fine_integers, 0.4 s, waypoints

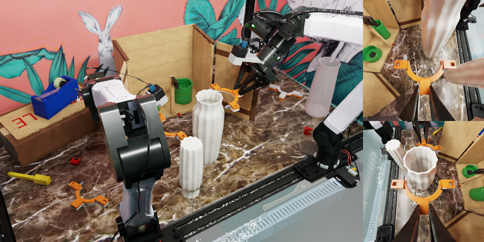R 200 -116 213, 6 70 -71, 100 -10 -1, 19. L 223 151 153, 7 -71 -70, -100 -10 0, 19. Camera -474 480 797, 67 -40 -62, -51 -86 0
19994,-11567,21276,-18626,-16798,-7512,1940,22301,15061,15279,18513,-16757,7746,1934

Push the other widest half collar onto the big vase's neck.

19975,-11557,21258,-18647,-16769,-7491,768,21834,10108,20291,17486,-17882,6834,652
